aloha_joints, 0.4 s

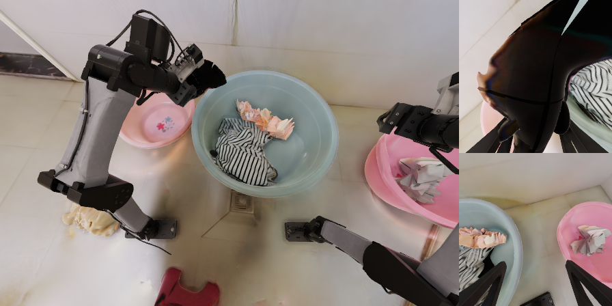R joints -22 77 108 -81 1 0, 276 -433 375, 59 -24 -77, -38 -92 0, 91. L joints -22 111 134 -75 0 25, 435 145 329, 57 -22 -79, -65 -71 -27, 60. Camera 56 -3 728, 37 2 -93, 2 -100 -1
[-0.384, 1.931, 2.335, -1.306, 0.004, 0.440, 0.65, -0.386, 1.340, 1.889, -1.416, 0.019, 0.000, 0.99]

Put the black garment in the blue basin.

[-0.480, 1.977, 2.356, -1.296, 0.020, 0.242, 0.22, -0.386, 1.340, 1.889, -1.416, 0.019, 0.000, 1.00]
